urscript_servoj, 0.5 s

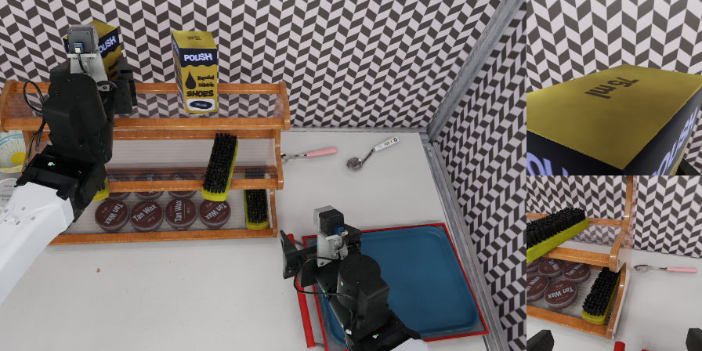R joints 25 71 27 29 9 2, 362 -167 185, 93 25 -27, 27 -96 0, 92. L joints -19 108 96 10 -24 1, 576 184 375, 99 9 -5, 9 -100 -2, 69. Camera 9 -3 895, 55 -11 -83, -6 -99 9
servoj([0.4403, 1.2474, 0.4756, 0.5022, 0.1635, 0.0401]) # right
rq_move(3) # right
servoj([-0.3281, 1.8823, 1.6792, 0.1718, -0.4233, 0.0183]) # left
rq_move(65) # left

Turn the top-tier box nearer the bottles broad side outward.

servoj([-0.1875, 1.8287, 1.6517, 0.1691, 0.0979, 0.0140]) # left
rq_move(77) # left
